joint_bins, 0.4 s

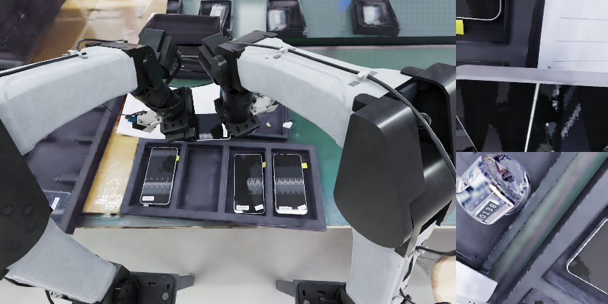R joints 34 119 100 -62 4 93, 367 8 93, 16 3 -99, -84 -52 -15, 7. L joints -10 103 77 -49 14 -109, 373 122 99, 20 -28 -94, 98 15 16, 77. Camera 50 2 551, 48 4 -88, 4 -100 -3

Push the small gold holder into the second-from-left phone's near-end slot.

128 128 128 136 127 128 0 129 128 128 128 128 129 165
